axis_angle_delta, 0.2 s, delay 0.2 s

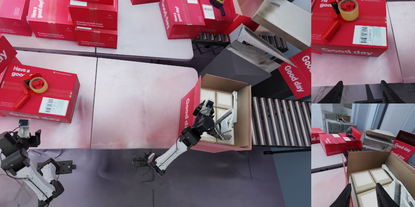R 272 -564 531, 81 -56 -15, -52 -82 23, 42. L 189 351 330, 67 -5 -74, -8 -100 -1, 62. Camera -9 -23 1415, 29 -25 -92, -8 -97 24

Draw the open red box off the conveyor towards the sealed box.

right position: 4.2 -0.4 -4.0; rotation: 0.26 0.40 0.88 16.1; gripper: 4.2
left position: 0.0 0.0 0.0; rotation: -0.46 0.82 0.34 0.1
